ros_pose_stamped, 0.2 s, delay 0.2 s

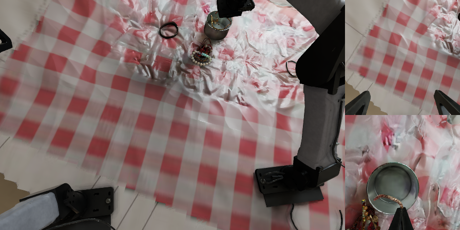R 552 -202 102, 43 -13 -89, 1 -99 15, 2. L 277 351 309, 48 1 -88, 0 -100 -1, 92. Camera 48 73 547, 32 -9 -94, -11 -99 6
right_pose: {position: {x: 0.5521, y: -0.2023, z: 0.1020}, orientation: {x: 0.972, y: 0.021, z: 0.221, w: 0.072}}
right_gripper: {position: 0.0018}
left_pose: {position: {x: 0.2768, y: 0.3513, z: 0.3093}, orientation: {x: -0.968, y: 0.003, z: -0.249, w: 0.006}}
left_gripper: {position: 0.0920}

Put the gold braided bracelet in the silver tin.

right_pose: {position: {x: 0.5877, y: -0.2080, z: 0.0991}, orientation: {x: 0.955, y: 0.121, z: 0.256, w: 0.091}}
right_gripper: {position: 0.0000}
